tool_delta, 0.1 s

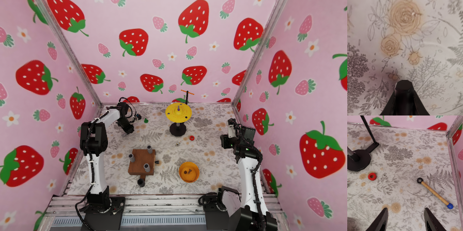R 287 692 420, -7 66 75, 99 -1 10, 52. L -315 861 575, 11 99 9, 65 0 -76, 22. Camera 898, -1 77 64, 100 1 0

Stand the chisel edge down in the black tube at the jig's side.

R500500500500500500501 L496496490496502528490
